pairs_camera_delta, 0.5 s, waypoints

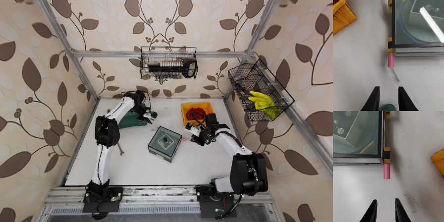R 166 174 866, -48 34 81, 45 -70 56, 28. L -102 68 940, 56 61 56, -44 79 -43, 28. Camera 885, 0 -63 -78

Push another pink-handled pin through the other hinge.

R: position x=+2 y=+1 z=-1 rotation rx=-0.2 ry=+0.8 rz=-0.3 grip=+1 | L: position x=-4 y=+4 z=+5 rotation rx=-0.4 ry=-1.2 rz=+0.8 grip=+1
